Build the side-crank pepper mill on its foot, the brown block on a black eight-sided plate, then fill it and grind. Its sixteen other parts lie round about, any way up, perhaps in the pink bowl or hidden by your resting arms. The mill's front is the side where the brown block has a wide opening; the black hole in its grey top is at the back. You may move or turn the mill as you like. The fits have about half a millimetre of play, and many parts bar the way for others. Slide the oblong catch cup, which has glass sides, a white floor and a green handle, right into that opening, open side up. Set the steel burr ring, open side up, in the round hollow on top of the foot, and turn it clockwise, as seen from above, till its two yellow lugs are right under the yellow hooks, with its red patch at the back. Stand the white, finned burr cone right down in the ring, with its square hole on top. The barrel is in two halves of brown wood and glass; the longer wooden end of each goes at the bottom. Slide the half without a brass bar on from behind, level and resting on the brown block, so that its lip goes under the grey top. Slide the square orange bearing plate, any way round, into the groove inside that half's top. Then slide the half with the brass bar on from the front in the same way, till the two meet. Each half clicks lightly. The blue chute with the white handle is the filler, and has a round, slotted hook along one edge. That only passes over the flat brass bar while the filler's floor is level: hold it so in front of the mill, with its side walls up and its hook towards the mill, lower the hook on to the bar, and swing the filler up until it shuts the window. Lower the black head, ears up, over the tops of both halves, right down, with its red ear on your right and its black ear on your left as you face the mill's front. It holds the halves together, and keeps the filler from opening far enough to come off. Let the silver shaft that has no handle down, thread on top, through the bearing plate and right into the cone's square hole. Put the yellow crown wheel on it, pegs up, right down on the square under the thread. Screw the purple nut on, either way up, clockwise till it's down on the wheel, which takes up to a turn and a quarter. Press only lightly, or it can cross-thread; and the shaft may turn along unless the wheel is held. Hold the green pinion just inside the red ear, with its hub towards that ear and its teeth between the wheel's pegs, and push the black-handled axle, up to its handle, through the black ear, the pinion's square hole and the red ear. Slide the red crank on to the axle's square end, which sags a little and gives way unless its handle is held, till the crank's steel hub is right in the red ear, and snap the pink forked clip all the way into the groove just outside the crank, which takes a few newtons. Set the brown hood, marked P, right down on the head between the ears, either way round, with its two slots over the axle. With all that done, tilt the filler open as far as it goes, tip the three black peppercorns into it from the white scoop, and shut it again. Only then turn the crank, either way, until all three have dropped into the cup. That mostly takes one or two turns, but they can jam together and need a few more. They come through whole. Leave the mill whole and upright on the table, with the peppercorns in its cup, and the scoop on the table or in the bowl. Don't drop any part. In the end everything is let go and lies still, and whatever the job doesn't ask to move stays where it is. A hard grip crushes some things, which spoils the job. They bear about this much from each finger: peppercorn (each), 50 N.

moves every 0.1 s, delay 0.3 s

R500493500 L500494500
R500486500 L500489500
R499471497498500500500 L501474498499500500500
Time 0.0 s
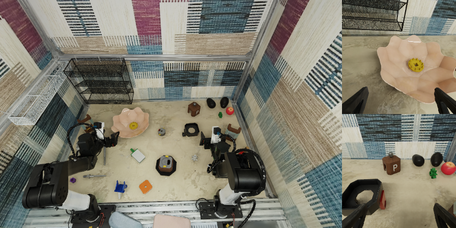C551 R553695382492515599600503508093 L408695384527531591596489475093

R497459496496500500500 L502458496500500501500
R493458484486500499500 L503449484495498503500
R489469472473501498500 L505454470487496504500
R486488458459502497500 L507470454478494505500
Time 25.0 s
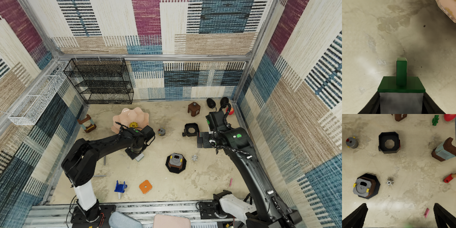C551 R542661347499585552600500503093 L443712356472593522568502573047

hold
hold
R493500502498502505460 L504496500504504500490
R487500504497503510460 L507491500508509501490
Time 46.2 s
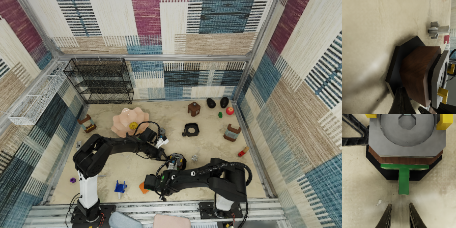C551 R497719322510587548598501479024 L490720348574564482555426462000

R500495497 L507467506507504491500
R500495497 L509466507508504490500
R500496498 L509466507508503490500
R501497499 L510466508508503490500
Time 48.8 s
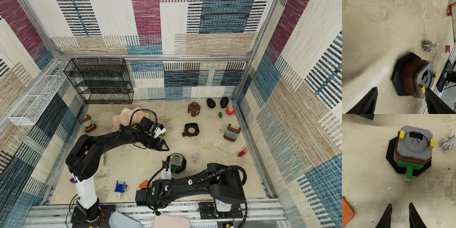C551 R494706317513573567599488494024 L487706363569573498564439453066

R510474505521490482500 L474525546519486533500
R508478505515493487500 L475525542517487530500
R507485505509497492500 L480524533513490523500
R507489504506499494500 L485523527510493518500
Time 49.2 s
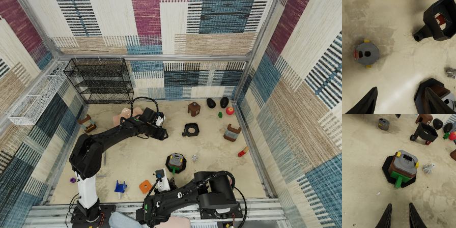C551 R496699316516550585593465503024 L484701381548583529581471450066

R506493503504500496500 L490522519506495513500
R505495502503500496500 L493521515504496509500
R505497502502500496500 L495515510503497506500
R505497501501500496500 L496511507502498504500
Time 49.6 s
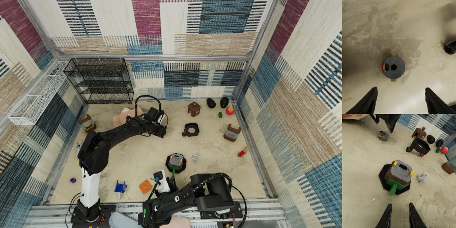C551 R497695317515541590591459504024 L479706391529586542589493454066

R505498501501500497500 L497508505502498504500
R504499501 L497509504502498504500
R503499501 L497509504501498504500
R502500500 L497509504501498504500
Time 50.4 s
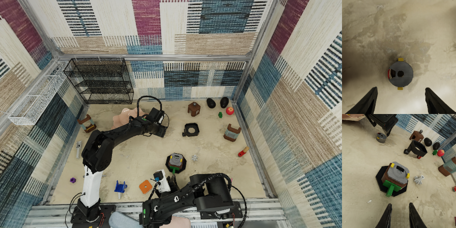C551 R498694318516539591590456503024 L478709394524586545590498456066

L500504497
L500504496
L500504496
L499504497
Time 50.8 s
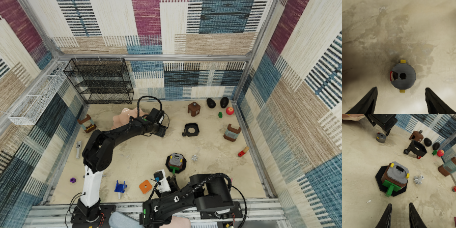C551 R498694318516539591590456503024 L478709395523585547590500457066

L500502498
hold
hold
hold
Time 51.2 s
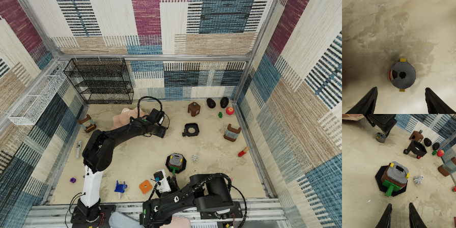C551 R498694318516539591590456503024 L478710394522586546590500456066

L501504501
L503508502
L505516505499501500500
L506521507
L507521509
L508516512
L509506514502500497500
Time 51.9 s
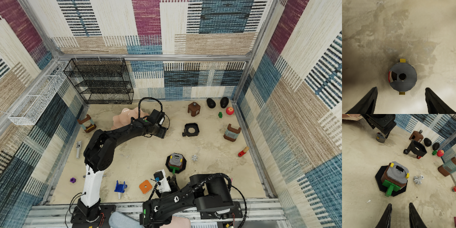C551 R498694318516539591590455503024 L478714395522586545590500456066

L510499515503500497500
L507497511502500497500
L504498507
L502498505
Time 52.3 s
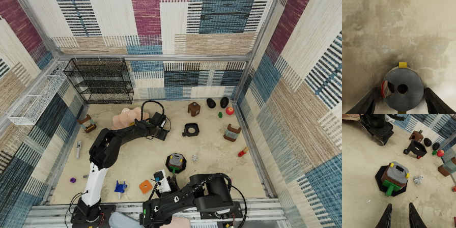C551 R498694318516539591590455503024 L480721396521587544590501456066

L502498504
L502497504
L502497504
L502497504
L501497503
L500498502
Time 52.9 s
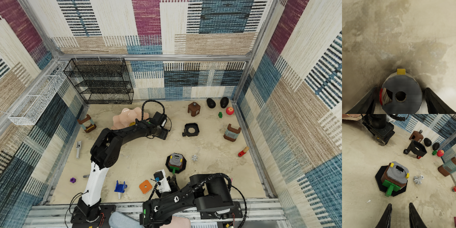C551 R498694318516539591590455503024 L481721397522587545590500456066

L500498501
L500498501
L500498501
hold
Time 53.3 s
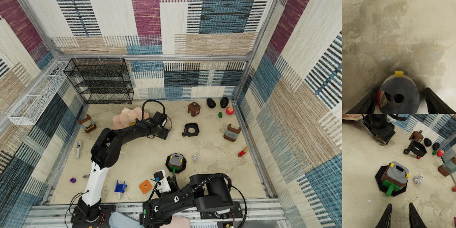C551 R498694318516539591590456503024 L481721398523587545589499455066

hold
L500499500500500500471
L500499500500500500471
L500497500500500500485
L499494500500500501491
L499485501500500501491
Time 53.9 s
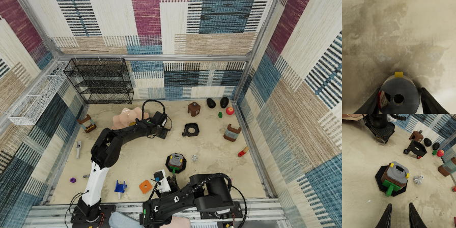C551 R498694318516539591590456503024 L482721398523586545589499455050

L499476501501500500491
L499472502
L499471501
L499474500
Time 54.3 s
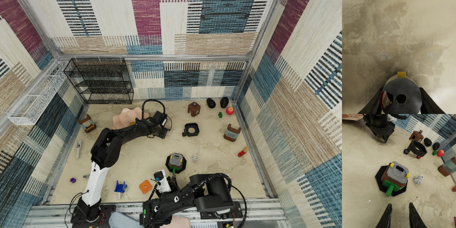C551 R498694318516539591590456503024 L482719398522587544589499455047

L499475502
L499478502
L500477502503500499490
L501477503504500498490
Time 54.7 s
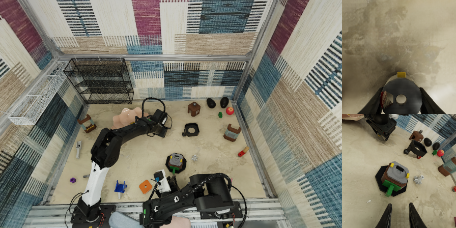C551 R498694318516539591590456503024 L481717397521588542589500455047

L501477504504500498490
L501479503504500498490
L501482503503500498490
L500488503
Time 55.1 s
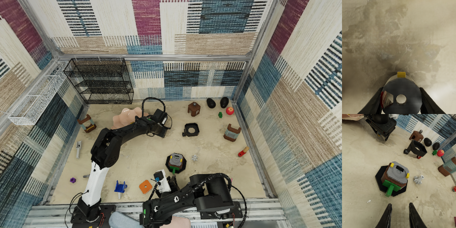C551 R498694318516539591590456503024 L481717397521588542589500455047

L500496502
L499502500
L499504499
L499504499
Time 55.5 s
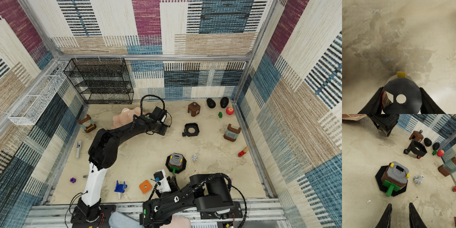C551 R498694318516539591590456503024 L482711398523586545589499455047

L500504500
L500503500
L500503500
L500503500
L500503500
L500503500
L500503500
R503497505497502504531 L502498496498499495490
R507494509493504508531 L504494493497497490490
R515487519485508518527 L509483485493494479490
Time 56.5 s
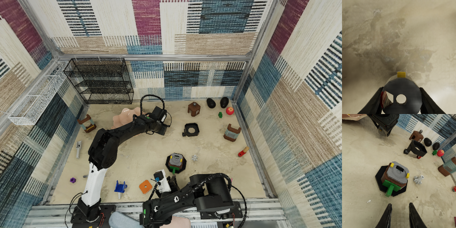C551 R498694318516539591590456503024 L481711398523586545589499455047

R520481527479512526512 L513472478491491469490
R523478531474513532506 L519459475490489459490
R519479530472511534500 L524450475490488454490
R516483528470509533500 L528447475489487450490
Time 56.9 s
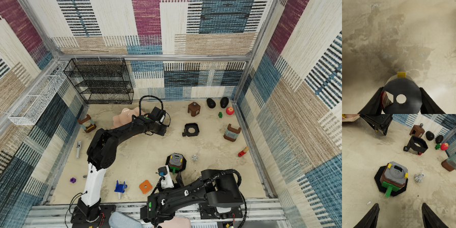C551 R502691321516548586595468500063 L481712395528587541590490458047

R512484527470506534500 L530447473487487447490
R507483526470504535500 L532448471486488446490
R502476526471503539500 L533445471486488445490
R498471527472502542500 L531442474487489446490
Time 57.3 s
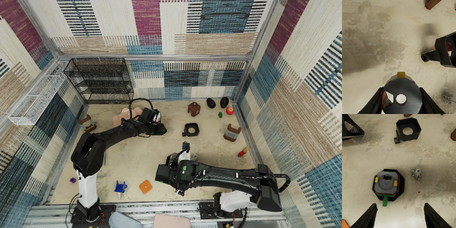C551 R514683332509573567598505481066 L484701387554575538584453474047

R496468527473501544500 L529439476489489447490
R491470525474500545500 L528438477491491450490
R487473522474500545500 L525438478493492453490
R478477519475501545500 L521440480494492456490
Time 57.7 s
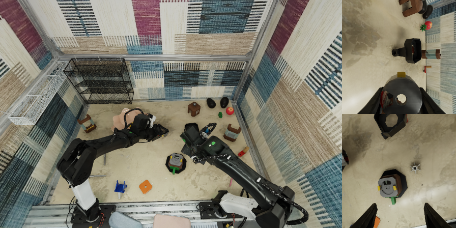C551 R523677342490590543585530456066 L490693378576551539557418497047

R472477519476502545500 L516442481494491458490
R468477520477505545500 L511446484496492462490
R469475522477508545500 L507450486497492466490
R472474524477512544500 L503457491499493473490
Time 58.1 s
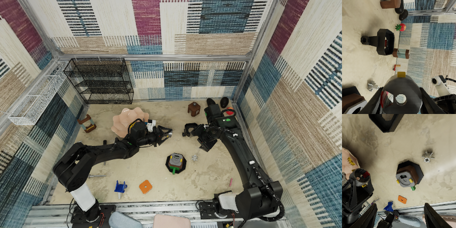C551 R525672351458588521561545435066 L497684371587525543522403512047

R474473526478513543500 L500466493500495479490
R477474525481512538500 L498475495500497485490
R480474526484511535500 L497483495501498490490
R480480521490508527500 L498488494501499493490
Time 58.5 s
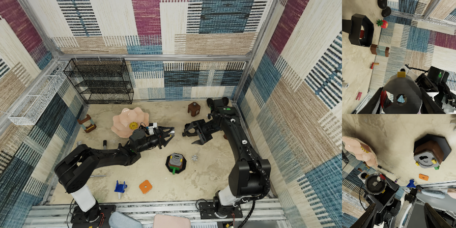C551 R517669357428569507534544417066 L501675367587505549495402518047

R479487517493505521500 L499491493501500495490
R480493513497503514500 L499492493502501495490
R482493511501501510500 L499491493502501495490
R487492509503500508500 L500491494502501496490
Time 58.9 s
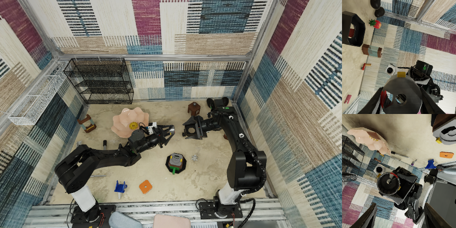C551 R512665363412547506511533406066 L501672368585500552488403519047

R493489508505500506500 L500491496502501497490
R496488507505499506500 L500493497
R497488505505499505500 L499495499
R497489504505499505500
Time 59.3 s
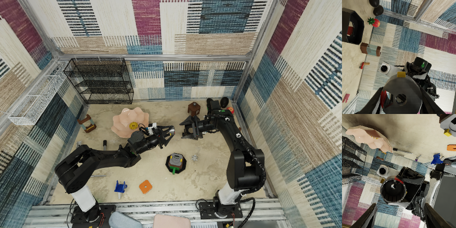C551 R508666364410544506508529405066 L501671366586497551486403519047

R497489504505499505500
R498490503505499504500 L500502500
R498493502504499503500 L500502500
R499495501502499502500 L500502500
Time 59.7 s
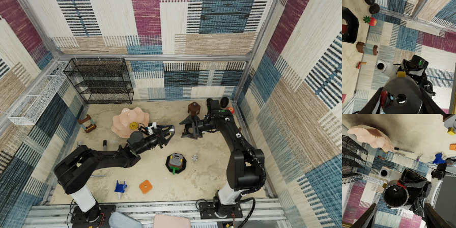C551 R507666365410543507507530405066 L501669366586495551484403517047

R500497500 L500502500
R500498500 L500502500
L500502500
L500502500
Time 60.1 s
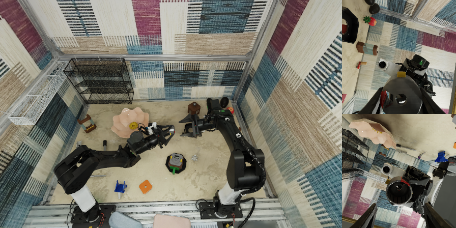C551 R507664366408539507507533406066 L501669366586495551484403517047

L500502500
R497500500501500499500 L500502500
R493501500 L500502500
R486503500501500498500 L500502500
R480507501501501497500
R480512502500502496500
R483515504499503496500
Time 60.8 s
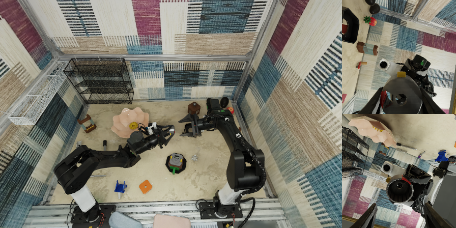C551 R506663365408539507507534406066 L501669366586495551484403517047

R488514507500504497500
R492513508500504497500
R496510507500503497500
R498508505500503497500
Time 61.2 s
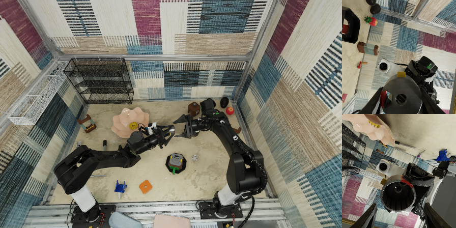C551 R499664364408539505509535407066 L501669366586496551484403518047

R500508504500502497500
R500509504500502497500
R500509503500502497500
R500508503500502497500
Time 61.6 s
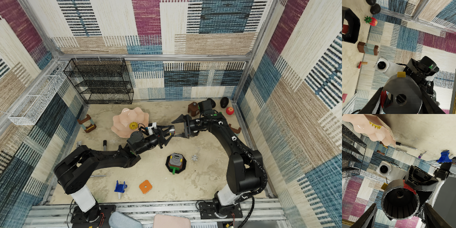C551 R497664365408539506508535407066 L501669366586496551484403518047

R500508502
R500507501
R500505501
R500502500
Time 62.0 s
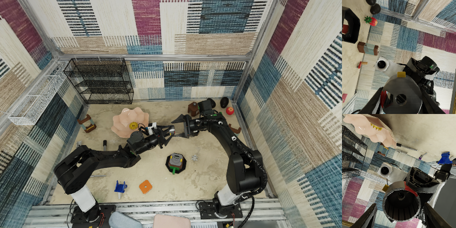C551 R497665366409540508508536407066 L501669366586496551484403518047

hold
hold
hold
R500500500499500501471
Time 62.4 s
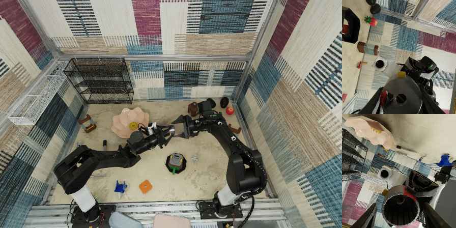C551 R497667366410542508508535407066 L501669366586496551484403518047

R500500500499500501471
R500500500499500501485
R500500500499500501490
R500500500499500501490 L500500500500500500520
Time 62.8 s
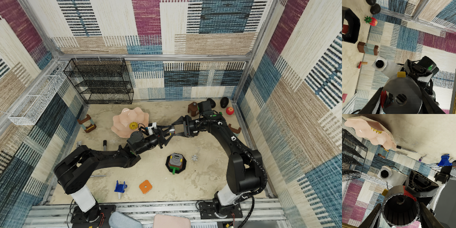C551 R497667366410542508508535407050 L501669366586496551484403518047

R500500500499500501490 L500500500500500500520
L500500500500500500515
R500498500
R500498501 L500503501
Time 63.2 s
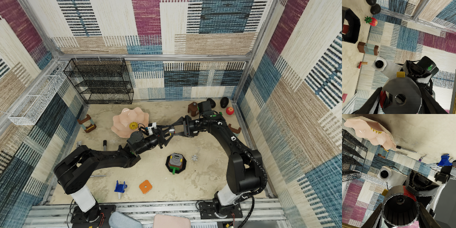C551 R497667366410542508507534406048 L501669366586495551484403518059

R500498501 L500503501
R500498500 L496503500
R500498500 L492503499
R500498500 L483504493
L477503487
R499498500 L475502486
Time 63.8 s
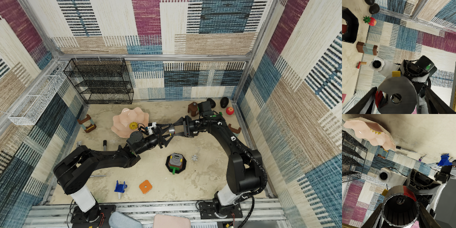C551 R497667366410542508507534406048 L501669366586495551484403517067

L477500487
L486500491
L493501495
L498501498
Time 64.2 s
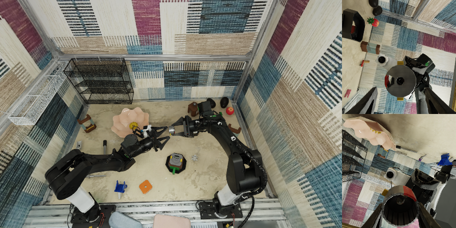C551 R497667366409541508507534406048 L494670362585496552485403518067

L499502499
L499503500
L499502500
L499502500
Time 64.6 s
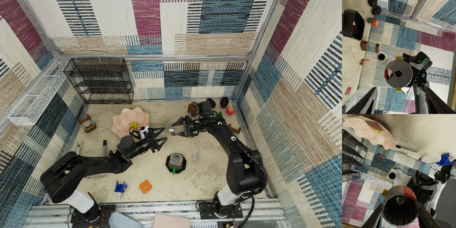C551 R497667366409541508507534406048 L492669360586495551484403517067

hold
hold
hold
hold
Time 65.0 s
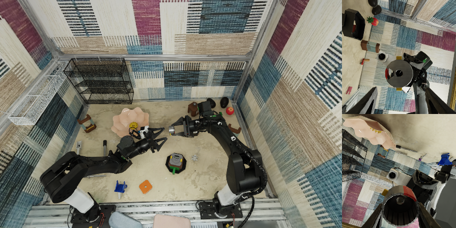C551 R497667366409541508507534406048 L491670360586495551484403517067

R501502498504496498490 L499502499503500501500
R501504496508492496490 L497504497506502503500
R502510492515484492490 L492509492516506508500
R502516486520477488490 L488513488525510512500
R504521481525471485490 L487520483533513515500
R505526476527468482490 L488525478538516517500
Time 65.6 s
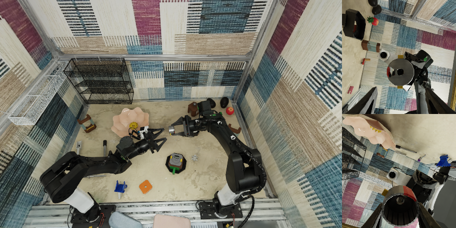C551 R497667366410543506513540409048 L490671360587495549487402514067

R506528472530464480490 L489534476540518519500
R507530471531462478490 L489540474542519520500
R509531472532461477490 L488542474544520520500
R511531473533461477490 L488545473544521519500
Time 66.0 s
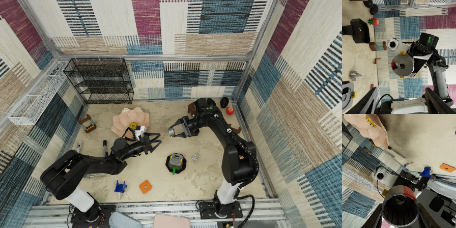C551 R497670364414551496538556426048 L484676357592495539499401489067

R513531475532462477490 L489541475541520517500
R514529477532463478490 L490538476537518515500
R515527478531464478490 L492532479531516513500
R516526478531464478490 L493532482525514512500
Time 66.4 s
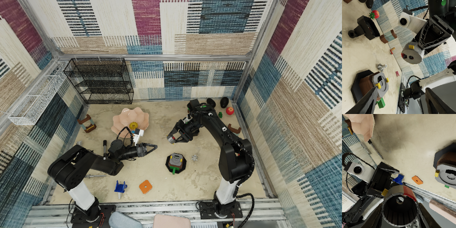C551 R497677357428569487568565466048 L478689352598501522512413452067

R516523480534463478490 L494531486519511511500
R516522483536462478490 L494529488515509510500
R517522486537463478490 L496525490510507508500
R517522489537463478490 L497521492506505506500
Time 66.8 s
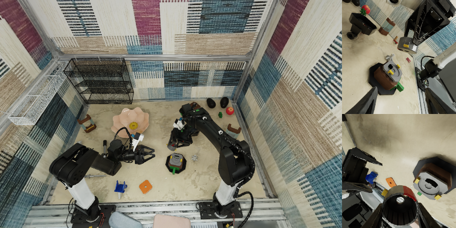C551 R498686349449585487583553517048 L475695348599508509512437423067

R516520493534467480490 L498516493502504504500
R515518497532470482490 L499513495500503503500
R513517502526478485490 L499511496498502503500
R512517505521484488490 L500511496497501502500
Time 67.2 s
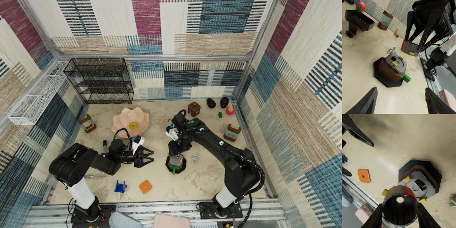C551 R500693343464593498577531556048 L474699346599512506511446417067

R510514507515490491490 L500510497496501502500
R509512507511495493490 L500509497496501502500
R508506506508497495490 L500508498497501502500
R507502504506498496490 L500507498497501501500
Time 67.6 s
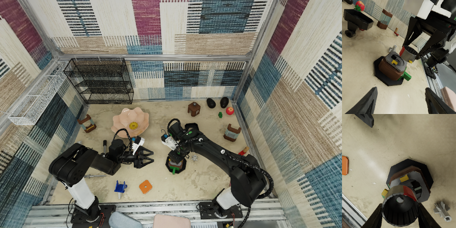C551 R502699341473596510564509576048 L474700346599512505511448416067

R507500502505498496490 L500504499
R508501501504499496490
R509501500504499496490
R509501500504499496490 L501498501
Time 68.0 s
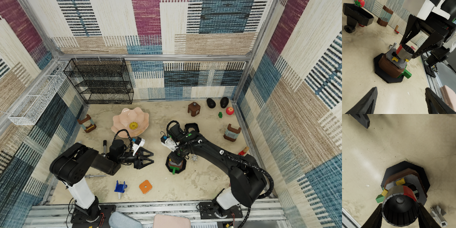C551 R502701343474596514562505578048 L473702345599514504511445417067

R507501499503500496490 L500498501
R505500500502500497490 L500498501
R503501500
R502501499
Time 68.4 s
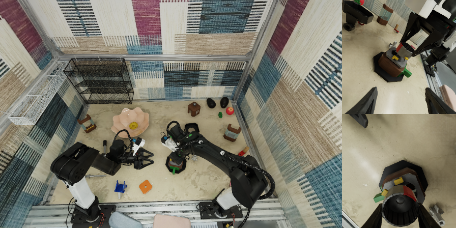C551 R503701343476596516561502579048 L473702345599514503510445417067

R501501499
R501501498
R500500498
hold
